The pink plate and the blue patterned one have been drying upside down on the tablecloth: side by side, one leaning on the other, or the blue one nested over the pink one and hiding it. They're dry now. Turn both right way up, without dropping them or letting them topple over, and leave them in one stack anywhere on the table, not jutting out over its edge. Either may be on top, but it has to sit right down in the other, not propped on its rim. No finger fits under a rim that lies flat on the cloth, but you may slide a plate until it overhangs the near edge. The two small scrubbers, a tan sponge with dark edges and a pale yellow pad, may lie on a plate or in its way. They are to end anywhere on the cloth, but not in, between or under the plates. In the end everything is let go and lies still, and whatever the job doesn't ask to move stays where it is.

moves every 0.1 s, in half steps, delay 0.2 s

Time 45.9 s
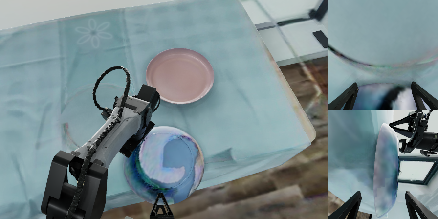C561 R498701290496517598503401517075 L474703335483598510556502583089

R512482501509496492500 L497498503
R512482501509496492500 L497498503
R512482501509496490500 L497498503
R512482501509494490500 L498498501
R522480504512492489500 L489490509
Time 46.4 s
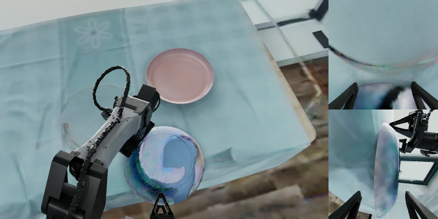C561 R498701290496517598503402517075 L474703335483598510556502583089

R534478505513488485500 L479482515
R537472515515486485493 L471454521
R531468521514486487493 L465430529
R515470521514488494500 L468428532
R497474524513492498492 L465424515506506502500
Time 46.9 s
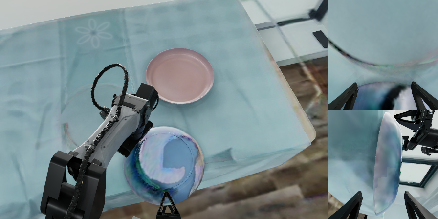C561 R505701291491516598495401516068 L472699336482598508556503583089

R487476525513496499492 L462424495505510504500
R487474523512498501500 L463428490505512504500
R489472516510500503500 L450438477509516505500
R493470509508500502500 L437456465510520507500
R496468505507500506500 L427468456510524507500
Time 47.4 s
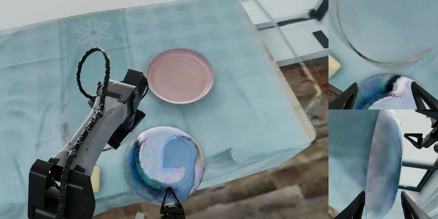C561 R505700295488513598490401512060 L466685335483598511559502581089

R507476504 L448474487515520506500
R513466504504502501495 L449472498521522506500
R513458504502504499495 L448474493521524508500
R516446502 L434474475520526510500
R518458503504504495500 L444472492520522510500
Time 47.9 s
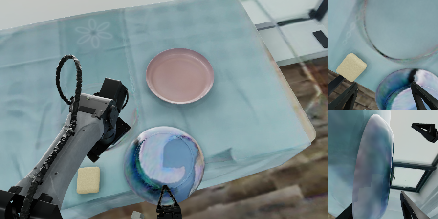C561 R502695295486511598494401511056 L456681322483598513568503573089

R521464506503504490493 L443468496522522510500
R523464507504504487493 L441472494522524510500
R521450508503504490500 L430474476520526512500
R519458507502504492500 L441474487518522509500
R520462512503504488491 L446470491520524510500
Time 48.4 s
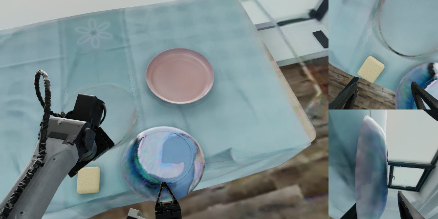C561 R501685296486511598498401511049 L445676311483597519577501564089

R515462513502502486491 L447472489520526510500
R512452516503502490495 L437474474518528509500
R511458512502502492500 L449474488516524509500
R510458517503502490468 L451472490517526507500
R506456523501502490468 L450476486516530509500
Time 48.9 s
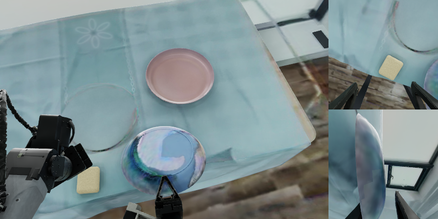C561 R502676298487510599497401510041 L433671302482594527583500555089

R502442530502502494484 L439476472516530509500
R502464521500498492490 L456476487514526508500
R499470527498494487483 L462476493517526507500
R493466538498494485485 L461482491512528508500
R494460542498494487486 L455484483512526508500
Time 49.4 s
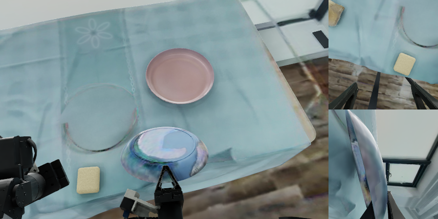C561 R502663304492508599499400508013 L424667293484592535590500543089

R489464547496490484489 L461478491512524508500
R484474548493486479493 L471482498513524506500
R482476547493486481494 L477488502511520505500
R485454544495490488494 L483492508509516505500
R486430535499492496494 L488492513509512505500
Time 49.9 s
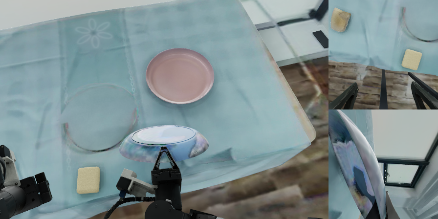C561 R501655314491510599495401509006 L417664288485591539593500536089

R487418532501494502494 L491492518509510505500
R490404522503496505494 L488492520509506505500
R494400515503498505494 L488492520509504505500
R500418508 L488492520509504505500
R505438504502500507494 L488492520509502505500
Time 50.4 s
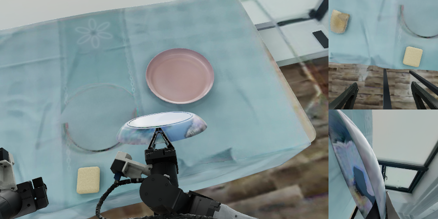C561 R497643320489512599490401511006 L417664287486591539595500532089

R510462501 L488492521509502505500
R508474500499502527494 L488492521509502505500
R508472500499506554494 L488492521509502505500
R508466500495512598494 L488492521509502505500
R508462500493516633494 L488492521511502505500
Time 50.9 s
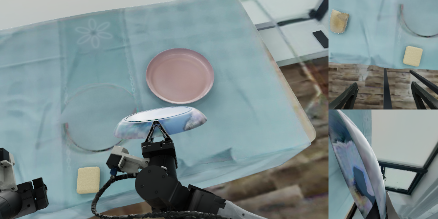C561 R497640321488515598492401514006 L417664286487591539595501531089

R508462500490520659494 L488492521512502503500
R508460500490522674494 L488492521510500503500
R508458500489524684494 L488492520510500503500
R508458500488524688494 L490492520509500505500
R508458500484528689494 L490492520509500505500
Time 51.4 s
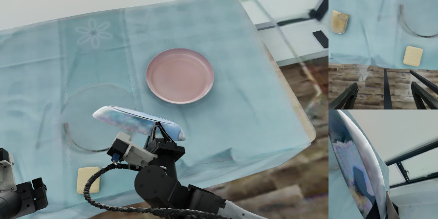C561 R497640321488515598564425519006 L417664287487591539595500531089

R508458500477530689494 L490492520509500505500
R508458500473534690494 L490492520509500505500
R508462500468538693494 L490492520509500505500
R510470501465544690494 L491494518507500504500
R513476499463548689494 L492496512506500502500
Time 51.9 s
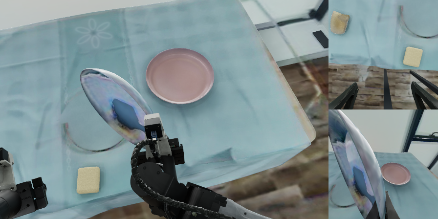C561 R496638321489521597598519507006 L417663288486590541595501531089

R519488528464546654494 L496498507
R528502556465544621494 L497500503
R532510571471536585494 L497502503
R528522570475526559494 L497502503
R519524566479518546494
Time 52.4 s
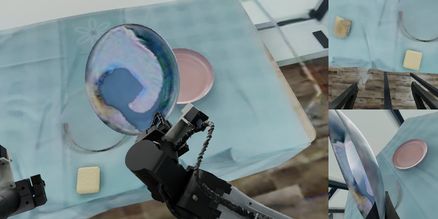C561 R501638329496534594563574476006 L416663289485589543595501531089

R515520571482516541494
R508502552491512533494
R506502552493510531494
R509504557495512532494
R511512570493514533494
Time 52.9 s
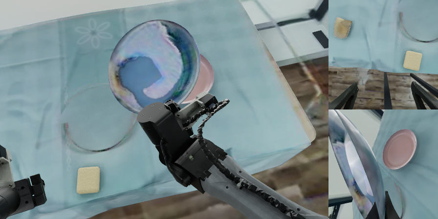C561 R506648340500549587548577457006 L416663289485589543595501531089

R512504562496514528494
R508504560498512529494
R505502562500512529494
R506510573498512530494
R507502564502512528494
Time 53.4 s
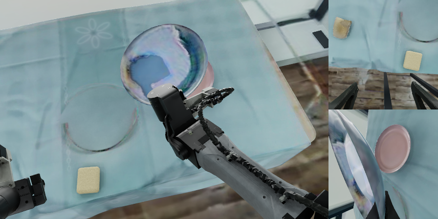C561 R509658351501560580536574444006 L416663289486589543595500531089

R505504564503512526494
R502500565505512526494
R502500573507512527494
R506498568507512525494
R504494557509512521494
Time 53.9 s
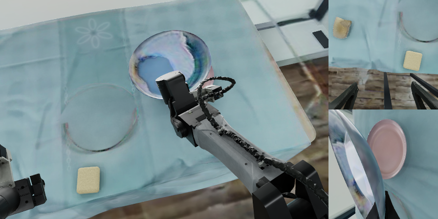C561 R513669360501569572525570433006 L416663289486589543595500531089

R498484551511508520494
R495478548512508518494
R498474545514508516494
R499474541515508515494
R500474537513506512494
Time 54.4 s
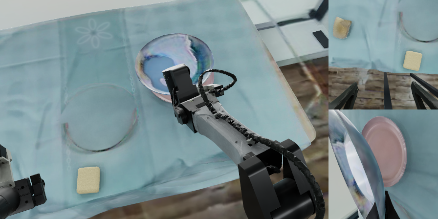C561 R514675366499573568517567428006 L416663289486589543595500531089

R499474539513506512494
R498468537516506511494
R498468535516506511494
R499470533514506510494
R499468533516506509494
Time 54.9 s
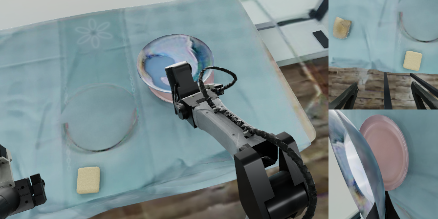C561 R515678368499574567515566427006 L416663289486589543595500531089

R499466531516506509494
R498464529517506507494
R499462527517504507494
R499462527517504507494
R499462527517504507494
R499462527517506507494
R499462527517506507494
R499464525515504506494
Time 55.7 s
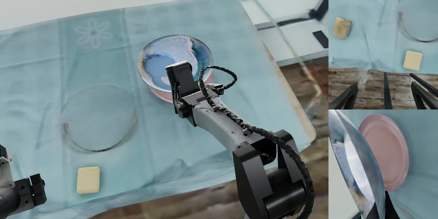C561 R515678369498574567513566426006 L416663289486589543595500531089

R500466523515504504494
R500468521513504504494
R500470521513504504494
R501470519513504504494
R501470519513504504494
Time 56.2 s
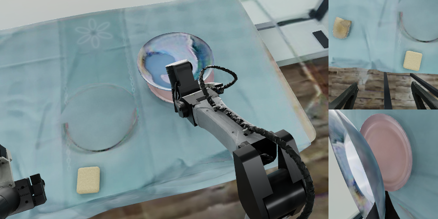C561 R515677370497573568512568427006 L416663289486589543595500531089

R501470519513504504494
R501470519512504503494
R501472519512504503494
R501474517512504503494
R502476515510504503494
R502478513510504503494
R503480511508504502494
R503480511508504502494
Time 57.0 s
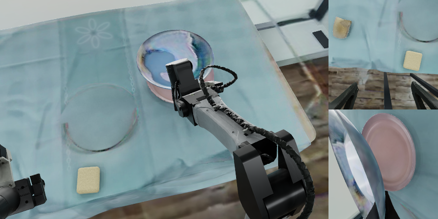C561 R515676371497572569511569428006 L416663289486589543595500531089

R503480511508504502494
R503480511508504502494
R503480511508504502494
R503480511508502500494
R502482509508502500494
R502486507506502500494
R503488505
R503490503
R503490503
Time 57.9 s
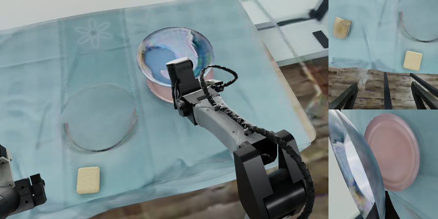C561 R514675372497571571510571430006 L416663289486589543595500531089

R503490503
R503490503
R503490503
R503490503
R501492502
R501492502
R500494500
R500494500
R500494500
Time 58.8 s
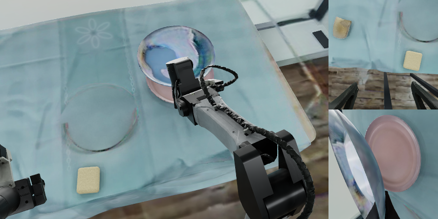C561 R515674372498570571510571430006 L416663289486589543595500531089

R501494498
R502508501
R504524501499500502494
R508554502497502503494
R513586499493502502494
R510598493489502501494
R510614488485500502494
R505610489489500503494
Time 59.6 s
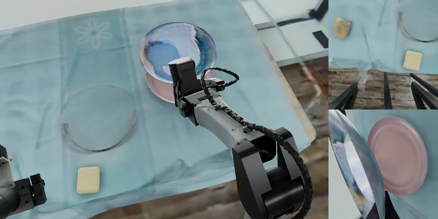C561 R517679375499568573507573432006 L416663289486589543595500531089

R503602490493498504494
R499598487493496504494
R496590476487496502514
R494584469482496503500
R495568467480496503512
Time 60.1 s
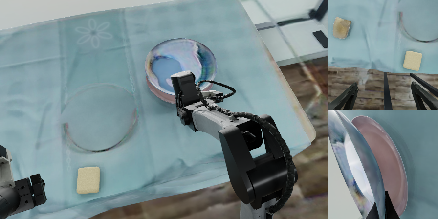C561 R519694375500571571506570429008 L416663289486589543595500531089

R496568462475494501500
R497558460475494499507
R498548458475494499507
R499534444473494499500
R501520430470494498500
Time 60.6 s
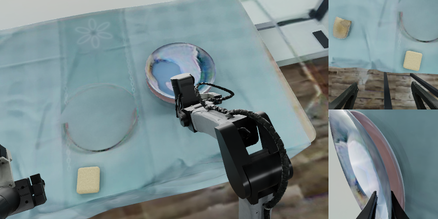C561 R518695376499570571504571430026 L416663289486589543595500531089

R502504413468494497500
R504488405468494497500
R504488405463496498500
R502500407457494496500
R501524409441494494490
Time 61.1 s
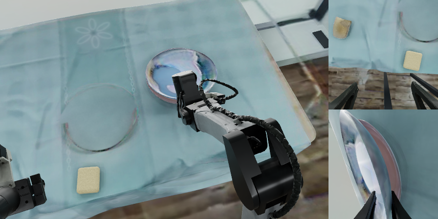C561 R519687370499573568503568427026 L416663289486589543595500531089

R502534413431494493490
R504538414425494493487
R509554409417496491492
R512572399411496491493
R518574393409498491500
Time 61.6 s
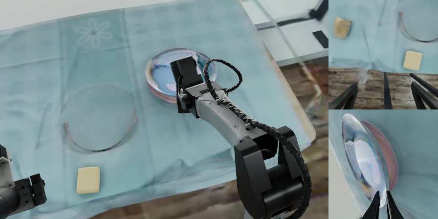C561 R518681367499586552505552414009 L416663289486589543595500531089

R520578400417498491494
R518584407426498491500
R516594423438498493500
R513594441448498493500
R508588457455496496500
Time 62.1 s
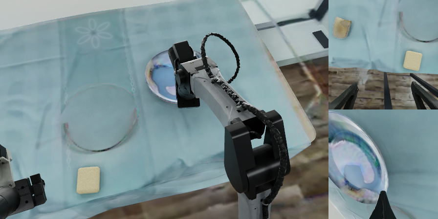C561 R519686365501596528505528404000 L416663289486589543595500531089

R505582466461496497500
R505582468464496496500
R506584464464496496500
R506576458466494496500
R507566452468494497500
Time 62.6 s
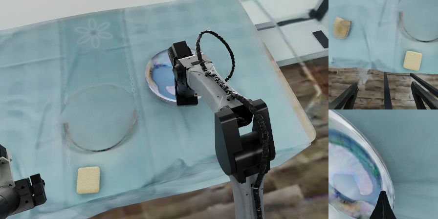C561 R518694371502597523504523403000 L416663289486589543595500531089

R508548429468496497500
R509534411468496497500
R509508388468496497500
R513476368466496496500
R514438371468496497514
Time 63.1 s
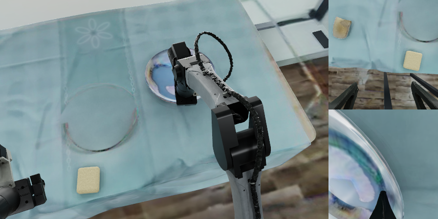C561 R519696372502597525505524403000 L416663289486589543595500531089

R508414386474496497511
R503402401486496498540
R500398413496496499535
R502406426502498499540
R505422433505498497530
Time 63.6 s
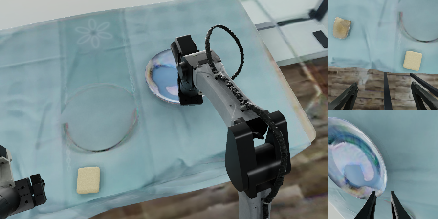C561 R519674363499595531505531405044 L416663289486589543595500531089

R507466438495498495524
R508504442486498492510
R509536446477498491500
R507550448474498490500
R507550448473498492500
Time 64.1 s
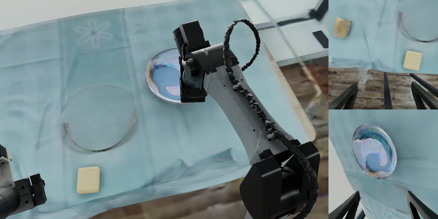C561 R519656361497589545504545411079 L416663289486589543595500531089

R507550448473498492500
R507548448473498492500
R507548448473496492500
R504548449473496492500
R507548448473496492500
R504548449473496492500
R504548449473496492500
R505550447473496492500
R507548448473496492500
R506548450473496492500
R504548449473496492500
R504548449473496492500
R506548450473496492500
R504548449473496492500
R504548449473496492500
R506548450473496492500
R505548447473496492500
R505548447473496492500
R504548449473496492500
R506548450473496492500
R506548450473496492500
R504548449473496492500
R504548449473496492500
R504548449473496492500
R504548449473496492500
R504548449473496492500
R505546452475496493500
R505534460479498494500
R506522473485498496500
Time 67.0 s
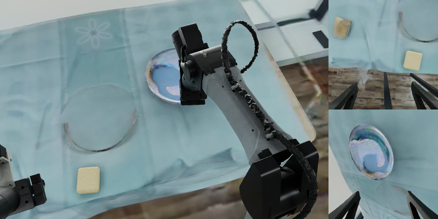C561 R519660358499592540505540409079 L416663289486589543595500531089

R504514480488500497500
R503514482490500499500
R502512484490500499500
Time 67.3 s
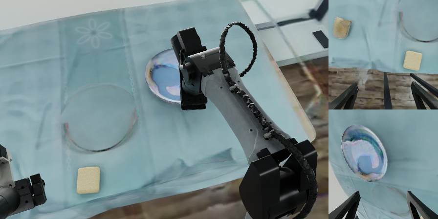C561 R520661357500593538506538408079 L416663289486589543595500531089

done
